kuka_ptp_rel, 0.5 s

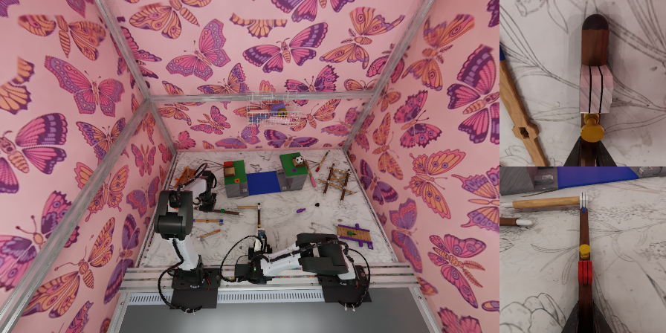R joints 90 121 65 -35 61 94, 150 34 18, 87 -2 -49, -4 -100 -4, 12. L joints -4 106 64 -50 0 -85, 308 281 15, -2 -1 -100, 99 -15 -2, 12. Camera -121 73 886, 64 0 -77, -2 -100 -1

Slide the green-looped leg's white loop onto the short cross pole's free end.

R: GRIP(0.0)
L: PTP_REL {A1 -0.10, A2 -0.74, A3 2.20, A4 -3.82, A5 0.03, A6 0.05}
L: GRIP(0.0)
